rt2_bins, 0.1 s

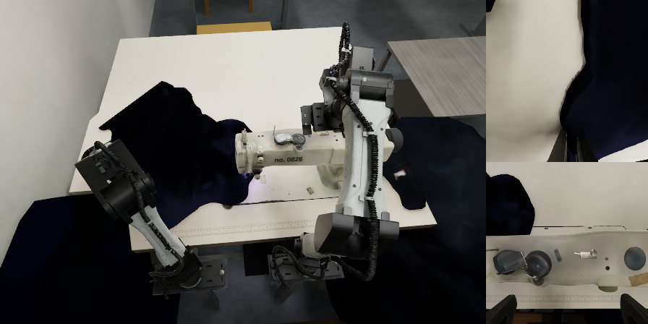R 274 -216 306, 45 0 -89, 0 -100 -1, 94. L 244 297 15, -7 -29 -95, 38 -89 24, 9. Camera -168 22 838, 55 -4 -84, -8 -100 -1

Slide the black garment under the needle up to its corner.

0 128 128 128 128 128 128 0 131 127 129 127 129 128 255
